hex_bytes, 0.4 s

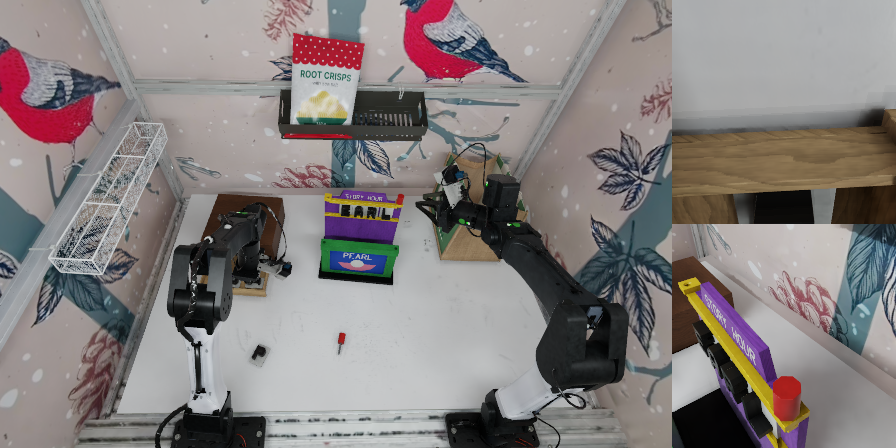R 233 635 591, -72 31 61, 65 0 76, 29. L -228 885 512, -14 99 -3, -8 -4 -100, 17. Camera 919, 2 78 63, 100 -2 0

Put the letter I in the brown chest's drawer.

800800800800800800ADD7EC7EE7DF8277F77FCFFF
